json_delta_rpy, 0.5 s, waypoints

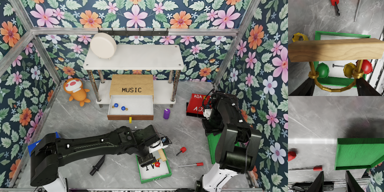R 269 -391 112, -12 -7 -99, 5 -100 6, 37. L 158 -77 121, 13 -37 -92, -95 -30 -1, 68. Camera -130 -44 883, 64 -1 -76, 0 -100 1

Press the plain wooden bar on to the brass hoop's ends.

{"right": {"position": {"x": -30.3, "y": -15.1, "z": -31.0}, "rotation": {"roll": 3.3, "pitch": 6.7, "yaw": -2.0}, "grip": 0.40}, "left": {"position": {"x": -23.4, "y": -2.9, "z": -25.3}, "rotation": {"roll": 21.6, "pitch": 8.6, "yaw": -3.1}, "grip": 0.61}}
